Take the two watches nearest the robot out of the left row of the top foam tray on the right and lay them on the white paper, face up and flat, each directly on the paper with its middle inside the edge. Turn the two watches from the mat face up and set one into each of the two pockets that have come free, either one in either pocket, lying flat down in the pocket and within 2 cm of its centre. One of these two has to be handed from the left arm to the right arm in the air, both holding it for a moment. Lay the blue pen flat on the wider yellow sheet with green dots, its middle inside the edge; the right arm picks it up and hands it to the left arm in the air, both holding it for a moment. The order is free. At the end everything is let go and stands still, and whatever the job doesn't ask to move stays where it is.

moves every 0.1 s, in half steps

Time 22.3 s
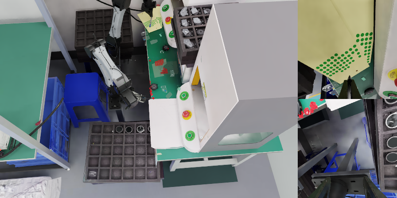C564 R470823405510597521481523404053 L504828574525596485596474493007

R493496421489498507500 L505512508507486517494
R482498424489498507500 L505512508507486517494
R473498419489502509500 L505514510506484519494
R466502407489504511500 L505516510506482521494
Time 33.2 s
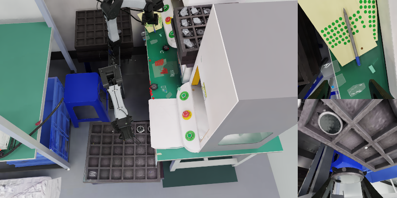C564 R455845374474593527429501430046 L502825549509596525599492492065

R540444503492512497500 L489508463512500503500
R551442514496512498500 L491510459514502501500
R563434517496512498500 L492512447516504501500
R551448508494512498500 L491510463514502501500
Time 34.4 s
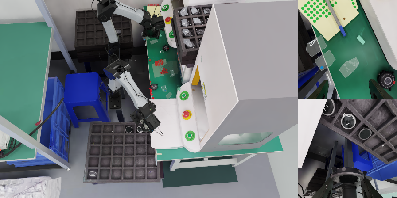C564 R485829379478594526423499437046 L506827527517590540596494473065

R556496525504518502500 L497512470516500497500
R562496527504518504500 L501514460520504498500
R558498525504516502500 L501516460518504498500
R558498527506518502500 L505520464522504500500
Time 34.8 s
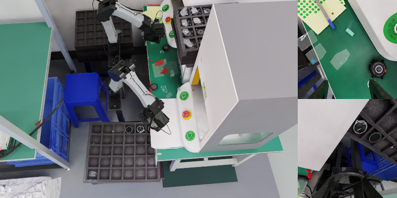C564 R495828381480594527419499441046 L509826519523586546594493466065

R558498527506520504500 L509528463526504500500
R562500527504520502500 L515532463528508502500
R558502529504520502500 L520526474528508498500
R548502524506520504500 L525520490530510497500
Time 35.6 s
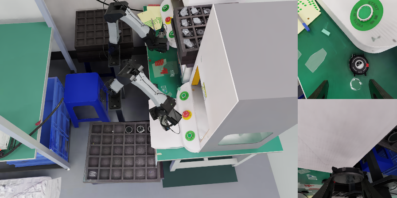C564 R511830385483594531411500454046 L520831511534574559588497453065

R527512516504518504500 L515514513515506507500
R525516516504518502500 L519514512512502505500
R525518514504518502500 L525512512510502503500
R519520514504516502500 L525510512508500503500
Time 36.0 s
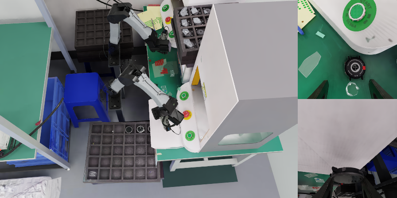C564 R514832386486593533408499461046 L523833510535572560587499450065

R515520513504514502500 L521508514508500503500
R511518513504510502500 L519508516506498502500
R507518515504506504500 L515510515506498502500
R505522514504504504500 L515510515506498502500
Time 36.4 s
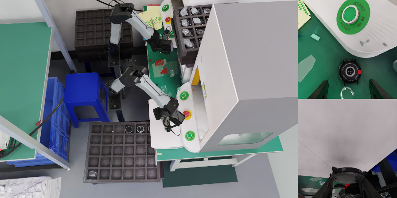C564 R517834386488594533406500465046 L526834511535572560587500450065

R503524514504504504500 L517510515506500502500
R499518514504502504500 L513510515506500502500
R495514514503502506500 L505508512506498502500
R493512515503502506500 L501508510506498504500
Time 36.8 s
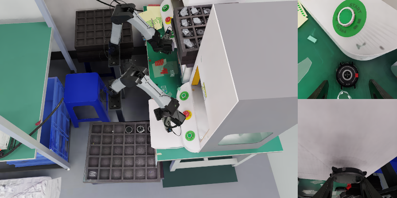C564 R518836386488594533406500465046 L528834511535572560587500450065

R493510513503502506500 L501508510506498502500
R493510513503502506500 L499508510506498502500
R491510513504502504500 L497508512506498504500
R491508511504500504500 L497506510
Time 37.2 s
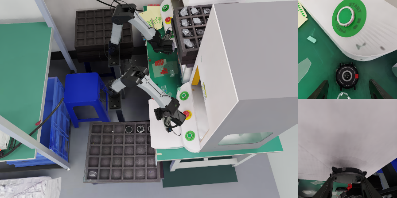C564 R518836387488594533406500466046 L529835512534572561587501450065

R491506511 L497502508
R493504507 L499500506
R496504506
R496504504
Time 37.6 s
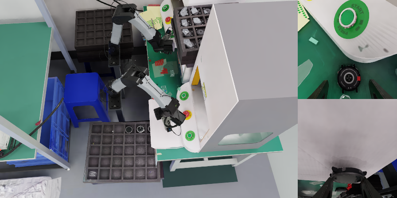C564 R517837388487593534406499466046 L528835513533571562587502451065

hold
hold
hold
hold
R500506498502500502500 L502508502
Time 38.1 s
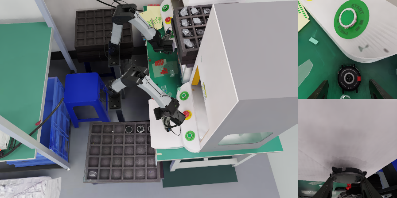C564 R517837388486593534406499466046 L528835513533571562587502451065

R500514498 L504518504
R502514498 L502516504
R502506498500500500521 L498520504
R502502498500500500521 L496520504
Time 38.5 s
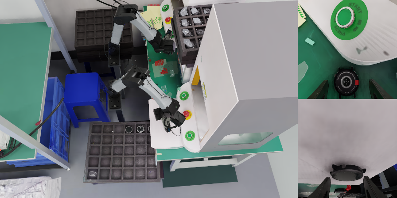C564 R517839388485592535406498466059 L530837514534570562587501451065

R502500498500500500513 L496522506
L492524505
R502500496 L489526507
R502500496 L488528505
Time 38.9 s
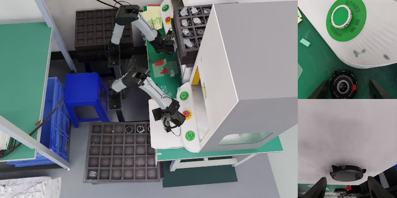C564 R517839388485592535406497466066 L532838514535570562587500451065

L486524505499502506500
L482522502499502506500
R502498496 L480518502499502508500
R502498496 L480518500499500508500
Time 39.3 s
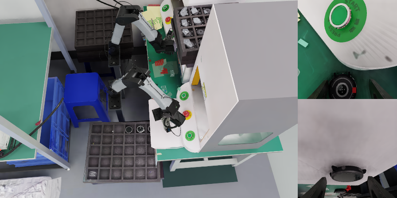C564 R517839388484592536406497466066 L532839515536569562587500451065

R504498496 L480518500498500506500
R502498496 L480516500498500506500
R502498496 L484514501
R504498496 L492506497
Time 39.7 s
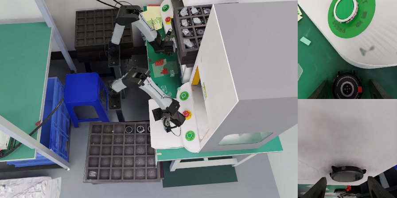C564 R517839388484592536406497466066 L530841515534570563587502451065

R504498498 L496504498
R504498498 L496504498
hold
hold
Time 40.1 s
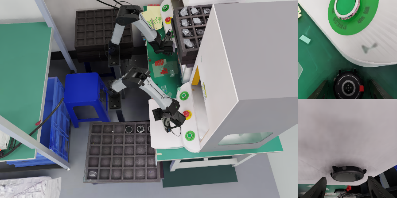C564 R517839388485592535406497466066 L530841515534571562587502450065

hold
hold
hold
L502498500500500500474
L502498500500500500474
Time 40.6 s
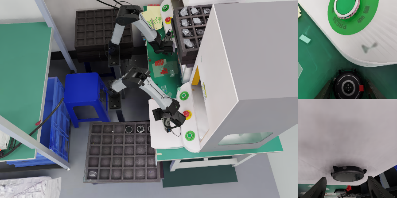C564 R517839388485592535406498466066 L530842515533571562587502450049

L502498500500500500487
L502498500500500500494
L502498500500500500494
L502498500500500500494
R500480500501496494500 L498484496500500500504
R500460502503494488500 L497470494
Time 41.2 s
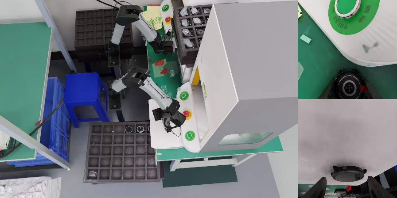C564 R517839388485592536406498465066 L529841515532572562587504451045

R497444512504488478500 L482456478490502497500
R492428523507484470500 L475446462481506490500
R485424537507480466500 L468444449465508485500
R472436550511480469500 L455458438457512488500
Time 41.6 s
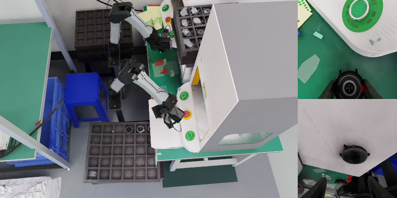C564 R518831390494593535409510459066 L524835513532576557586501449045

R463452559512480471500 L448478431450514494500
R463458563512480471500 L446486425448514496500
R466460565513478469500 L446490423446516497500
R470460566513478467500 L444492421444516497500
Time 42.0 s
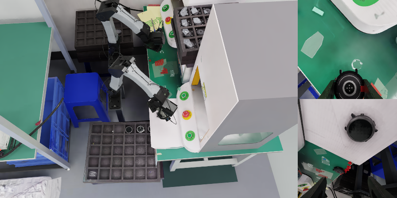C564 R512823399504591541416526452066 L513831504537587532583485446045

R468464566513478467500 L445492419444516497500
R468466570513478469500 L445492417444516497500
R470466572513476469500 L451488414442518499500
R470466572513476467500 L453484410442518499500
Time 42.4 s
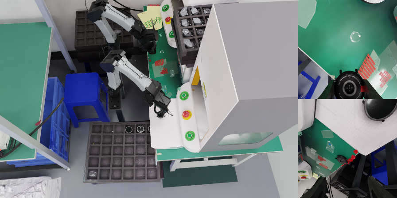C564 R508817408514588546426540446066 L505829494539592505579469447045

R470468572513478467500 L462478404442518499500
R468468572513478467500 L464474403442516501500
R470470572513476467500 L470470401443516507500
R468470572513476467500 L472468401445516515500
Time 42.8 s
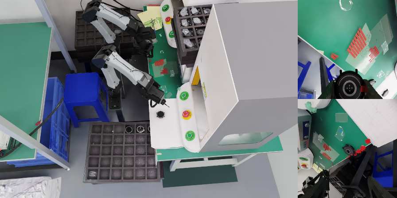C564 R504812417523583551440553441066 L499826482537590480577457452045

R468470572513476467500 L480462402446516520500
R466470573513478467500 L492450401446516520500
R468472570515478469500 L502444408444516519500
R468476568515478469500 L503446414444514519500
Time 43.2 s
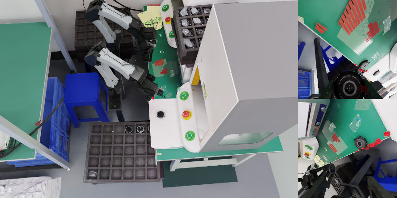C564 R500807426531576557456564437066 L497822471524587457579456457045

R473482562516478471500 L502450424444514521500
R473484558514476471500 L504452430444514521500
R478486550515476469500 L505454440444514521500
R480488548515476469500 L505452444444514521500
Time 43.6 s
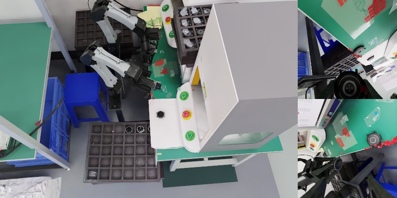C564 R497804432535569564472572437066 L497819463510577437584459465045

R484492547515476467500 L504452448444516519500
R486494545515476467500 L506450450442518517500
R486494545515478467500 L508450453443518515500
R486496545515478467500 L510448455443516513500
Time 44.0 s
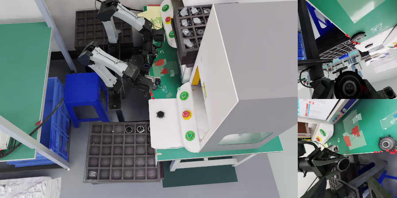C564 R497803437539560570491578438066 L497817458496561420589465470045

R486498543515478469500 L512448457445514511500
R489502539514480475500 L511450461447512510500
R489504535512482479500 L513452467453510506500
R491504531511486483500 L514456471460508503500
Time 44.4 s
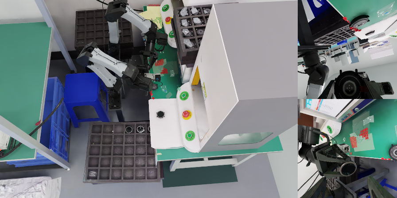C564 R498803441540552575506580441066 L497814454487543411591469472045

R492506529511488485500 L516458473464506499500
R492510529511488487500 L516460473466506499500
R488510525511492493500 L514464477472504498500
R484506519510494499500 L514470481478504496500
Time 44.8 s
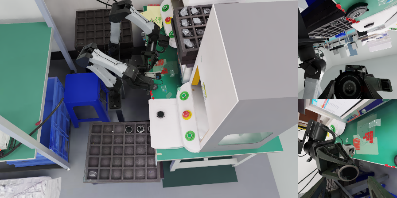C564 R499803444540548578515580443066 L498812452484533407592469474045

R483504515508496501500 L511472487484502495500
R485504513508498501500 L511476487486502495500
R485506513506498501500 L509480489488502495500
R485506513506498502500 L509480489488502495500
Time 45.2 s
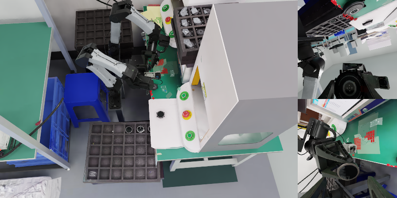C564 R498804445540547579515581444066 L499810451485531406591468475045

R489504509 L507484491490502495500
R494502503 L503490492494500498500
R496502502 L498494496
L498498498
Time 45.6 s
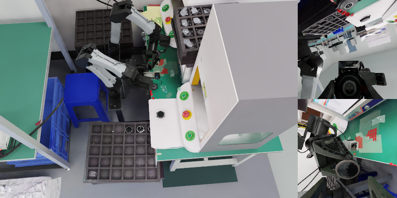C564 R497804445539546580515582445066 L499808450485528405590465476045

hold
hold
hold
R504504504
R507508511
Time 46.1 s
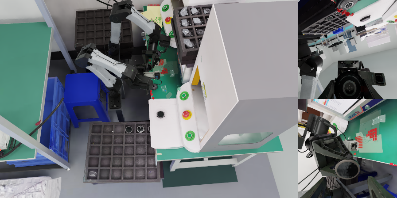C564 R497804446539546580516582445066 L500808450485527405591466476045

R509508515
R507510513
R507510509499504506500
R509512507499504506500
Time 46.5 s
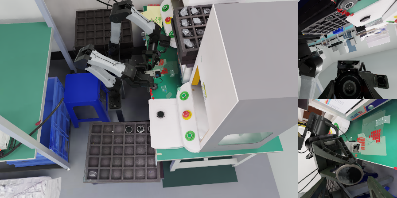C564 R498805448539544581518583447066 L500808450485527405591466476045

R509514507498504506500
R508514505498504506500
R506512502498504506494
R506508499496504504494
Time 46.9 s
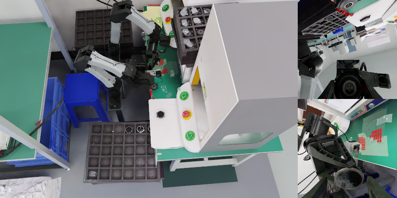C564 R498806450538544582517583447062 L500808450485527405591466476045

R506506497496504504500
R506506495496504502500
R506504495
R506504497
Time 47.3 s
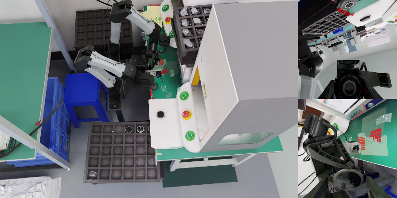C564 R499806450538544581516583447061 L499808450485527405591466476045

R504504496496502500478
R502504498496502500478
R502502498498500500490
R502502498498500500494
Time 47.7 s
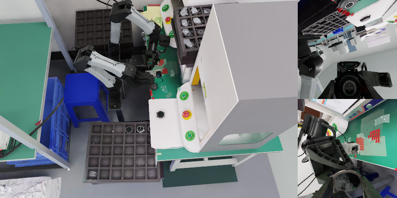C564 R499806450539545580515583446046 L499808450485527405591466476045

R502502498498500500494
R502502498498500500494
R500502498498500500504
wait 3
L500500500500502500522
L500500500500500500522
R493490483498502504500 L489498507506502495512
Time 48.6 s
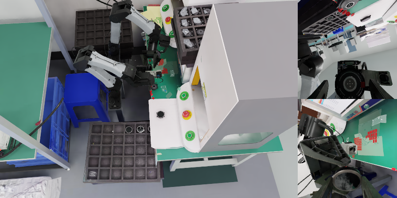C564 R498808449538548579513582444046 L499808450485528405591466475066

R484476471498504506500 L479496516511504489500
R497466442490508501500 L470496522520506482500
R511460423485508493500 L472500522524506474500
R518468431485504487500 L478506518522506478500
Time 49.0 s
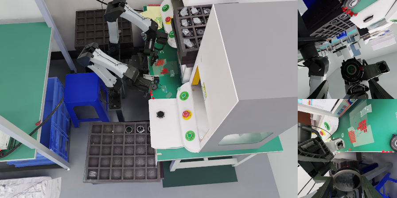C564 R495806441536555576497582442046 L495806452485537408586459470066

R522482428483500485500 L479512516521504484500
R523490422483500489500 L479516514521504486500
R525494412483502493500 L475516514523504484500
R522494432485500491500 L481512508519504488500
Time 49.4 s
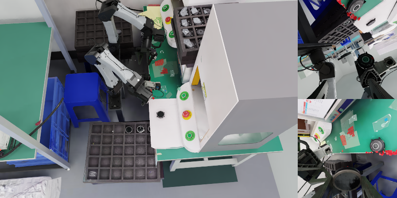C564 R497806430536559572494578438046 L491806454487546412582455464066

R522496432485502493500 L484516503519504490500
R522500424486504497500 L484520497519504490500
R526502410486508501500 L480520494521502488500
R520500431490506499500 L486516497519500494500
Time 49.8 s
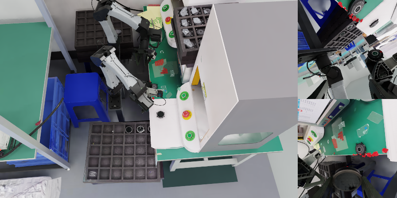C564 R500809417536565566491573432046 L488807453489555417575450457066

R510502431490506501500 L490520495521498494500
R504504424490508503500 L495524492523498494500
R504510410488510505500 L493526487523498492500
R502506430490506501500 L497522494520496496500
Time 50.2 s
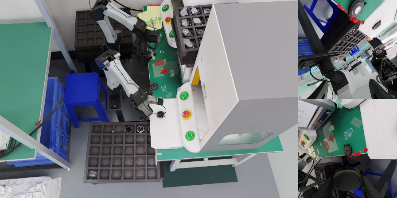C564 R500811405536570561486569429046 L486809450492563423569448450066

R489510435490506503500 L499524494521496494500
R478512430490508505500 L501524492523498492500
R471518419487510507500 L499524488525498488500
R477512436490506503500 L502522494521496492500
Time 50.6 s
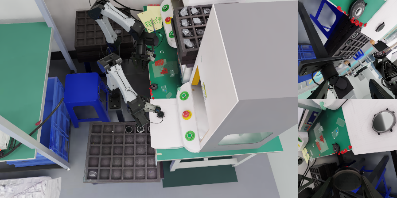C564 R495815395535575557479565427046 L485811447495570429564448444066

R468514445490506503500 L506522495521494490500
R459516444488508505500 L507526493523496490500
R445522437487510507500 L507526489525498486500
R458518450490506505500 L508522495521496490500
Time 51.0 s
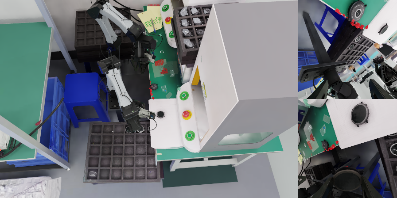C564 R488818387533579551474560425046 L484813445499576435559448438066

R454520456489506507500 L512522495521494488500
R445522457487506507500 L517522491521494486500
R434528452487510509500 L515522489523496484500
R447524467491506507500 L516520495521496488500
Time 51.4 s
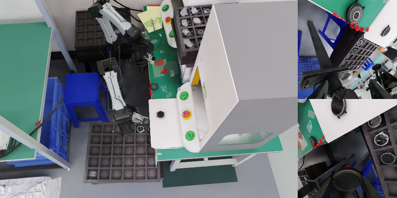C564 R479821380531584545468554422046 L484815442503581441554449433066

R446532475493506507500 L521522494521496486500
R440542479493508507500 L527522490523496484500
R430550476493510509500 L527524486526496482500
R445538485497508508500 L529516490519494484500
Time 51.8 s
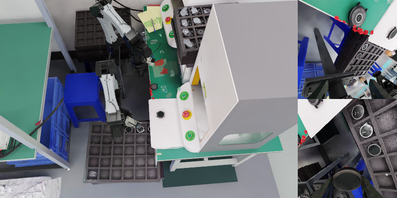C564 R469827376529588538462547420046 L484819441507586450549453427066

R449542488495506510500 L537512487520496480500
R449552488491510511500 L539514485524498476500
R451552492493510511500 L537514485524498478500
R454556498495512514500 L543516486526498472500
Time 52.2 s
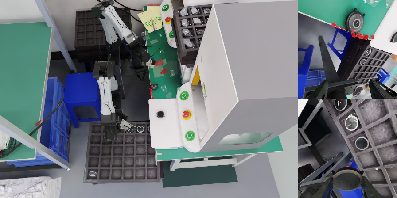C564 R462835372525592531457539419046 L486822438514590458544457421066

R456562496493514515500 L552518484529500468500
R460564503491518517500 L555522485533500465500
R465562507490520519500 L557524491537502463500
R473554512490522519500 L559522493537504461500
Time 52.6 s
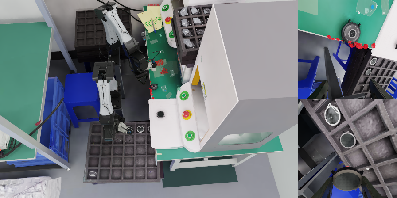C564 R456846371518596521451527417046 L490827436525592471536463414066

R477546510490526519500 L563520495538504459500
R483538509488526519500 L560516499538504459500
R485530507486526521500 L556514501540506459500
R490524505484526521500 L554510501540506459500
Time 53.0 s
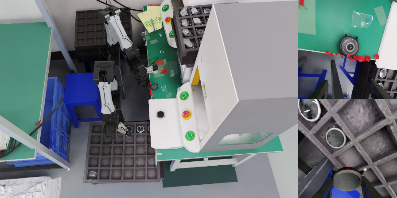C564 R453854372509599512441515421046 L495831435539591485527473407066

R492522503482524521500 L554508501540506459500
R494522503485524517500 L554506503540506459500
R493522507487522515500 L554506505540506459500
R496512506491518509500 L544500504529504468500
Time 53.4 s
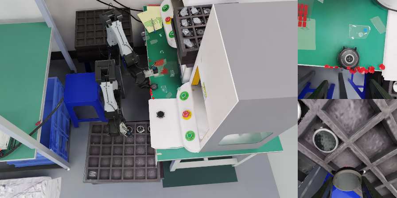C564 R452858372501600504435504424046 L499833436553585497519485403066

R496510506496514506500 L542500504529504470500
R498512500496510502500 L540498501527504470500
R500514502496508500500 L536504501528504472500
R499518508500506498500 L534504503526502474500
